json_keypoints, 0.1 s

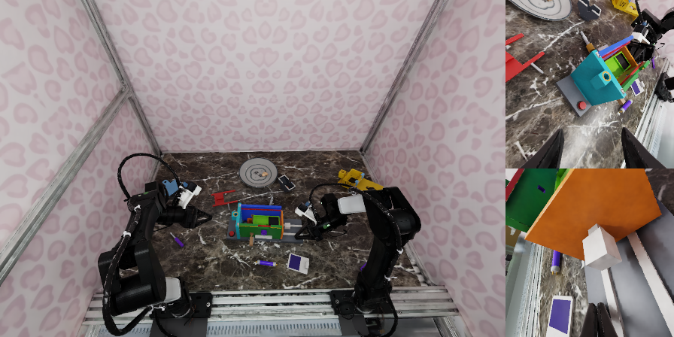R 230 -121 28, -21 86 -47, 72 -19 -67, 0. L 253 233 167, 25 -78 -57, -58 -59 55, 57. Camera -140 64 874, 66 -1 -75, -2 -100 0
{"right": {"points": [255.3, -223.7, 84.4, 222.8, -118.8, 35.1, 237.1, -122.6, 21.6]}, "left": {"points": [223.0, 327.0, 236.3, 230.3, 210.4, 188.8, 275.4, 256.5, 145.9]}}

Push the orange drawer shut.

{"right": {"points": [250.0, -223.4, 71.7, 218.5, -118.8, 20.9, 233.4, -122.5, 8.1]}, "left": {"points": [223.2, 327.1, 236.0, 230.2, 210.1, 189.1, 276.0, 256.9, 145.3]}}
